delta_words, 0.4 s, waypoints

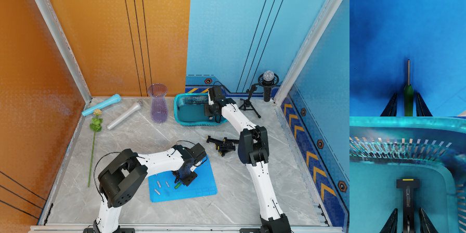R 207 864 756, -5 81 58, 100 0 9, 29. L 47 883 367, 7 99 10, 70 2 -71, 26. Camera 900, 0 77 64, 100 -1 0

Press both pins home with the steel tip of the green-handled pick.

R up 6 near 2 tipnear 1 tipright 1 open 1 L right 1 up 13 near 2 tipaway 0 open 1
